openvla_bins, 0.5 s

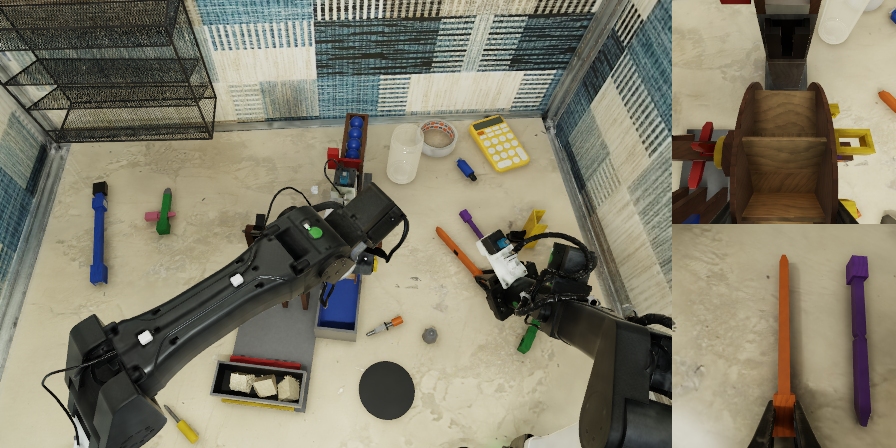R 279 103 867, -37 -16 91, 84 -48 26, 13. L 9 33 741, 7 -4 100, 99 10 -6, 58. Camera 827, -1 -49 -87

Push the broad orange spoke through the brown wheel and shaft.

109 126 60 107 100 166 0 128 128 128 128 128 128 46
